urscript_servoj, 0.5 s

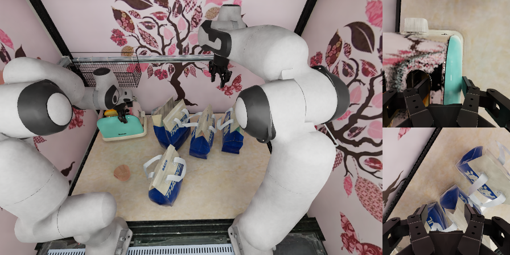R joints 34 11 -28 -94 8 103 14, 604 -201 370, -2 5 -100, -82 -58 -1, 58. L joints 9 8 -8 -130 5 146 32, 563 326 172, 13 4 -99, -97 -19 -14, 50. Camera -133 -54 881, 65 -1 -76, -2 -100 -1
servoj([0.5959, 0.1937, -0.4918, -1.6376, 0.1413, 1.7926, 0.2469]) # right
rq_move(81) # right
servoj([0.1631, 0.1352, -0.1324, -2.2722, 0.0814, 2.5402, 0.5599]) # left
rq_move(105) # left

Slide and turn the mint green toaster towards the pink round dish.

rq_move(82) # right
servoj([0.2208, -0.0217, -0.1351, -2.4180, -0.0475, 2.5522, 0.9879]) # left
rq_move(224) # left
